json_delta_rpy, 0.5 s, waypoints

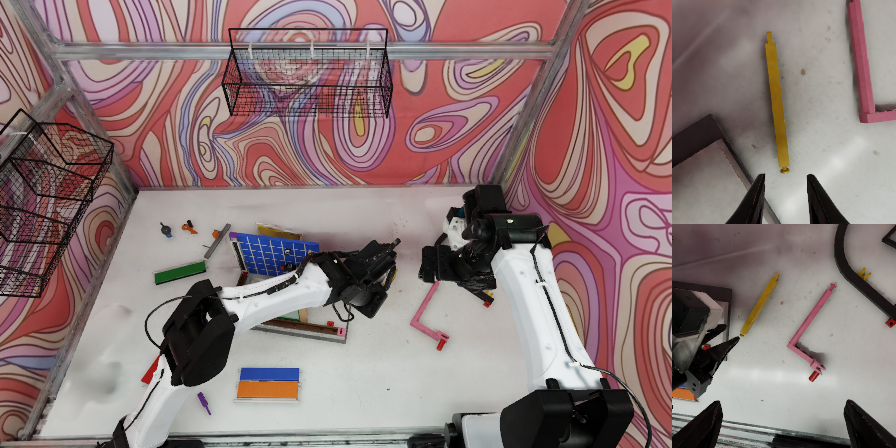R 277 -278 222, 29 18 -94, -2 -98 -19, 85. L 307 -142 79, 32 -31 -89, -66 -75 3, 28. Camera -120 -59 872, 64 -1 -77, -1 -100 0

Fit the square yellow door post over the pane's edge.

{"right": {"position": {"x": -0.2, "y": 0.1, "z": 0.2}, "rotation": {"roll": 0.0, "pitch": 0.1, "yaw": 0.1}, "grip": 1.00}, "left": {"position": {"x": 12.7, "y": -8.9, "z": -18.6}, "rotation": {"roll": -1.4, "pitch": -3.9, "yaw": 6.5}}}
